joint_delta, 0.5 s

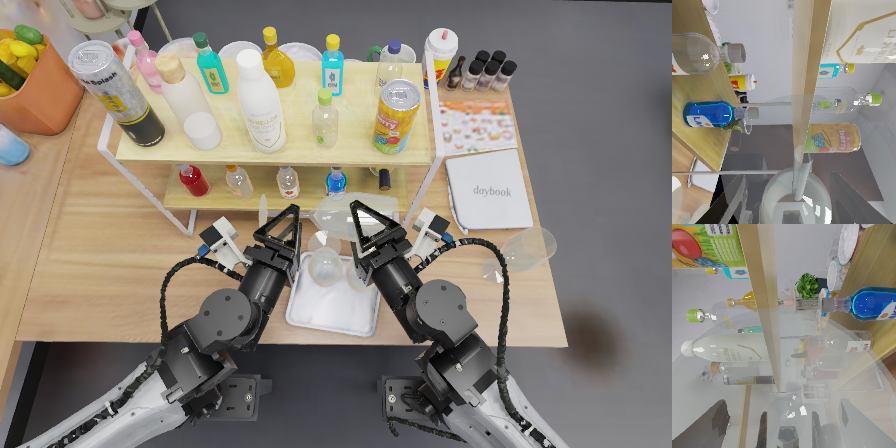R joints 38 41 32 9 7 90, 260 -53 322, 86 52 -1, -2 0 -100, 76. L joints -51 47 32 13 -30 -90, 261 41 316, 93 -36 -2, 2 -2 100, 57. Camera 46 -16 828, 38 -1 -93, 1 -100 2

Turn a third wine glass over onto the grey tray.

R498500500495497500493 L503500502504501498499
